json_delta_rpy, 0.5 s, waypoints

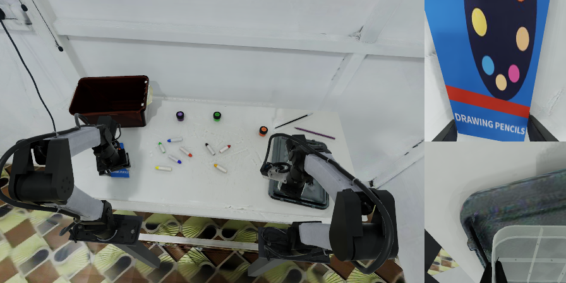R 175 -295 43, -1 -4 -100, 92 -40 0, 2. L 214 335 15, 0 1 -100, 41 -91 0, 63. Camera -168 -43 850, 55 3 -84, 8 -100 1

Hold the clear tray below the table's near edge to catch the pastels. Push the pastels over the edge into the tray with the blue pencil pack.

{"right": {"position": {"x": 4.5, "y": 32.6, "z": 26.9}, "rotation": {"roll": -0.8, "pitch": -1.2, "yaw": 14.9}, "grip": 0.00}, "left": {"position": {"x": 4.5, "y": -0.8, "z": 29.8}, "rotation": {"roll": 1.5, "pitch": -1.3, "yaw": -10.1}, "grip": 0.62}}
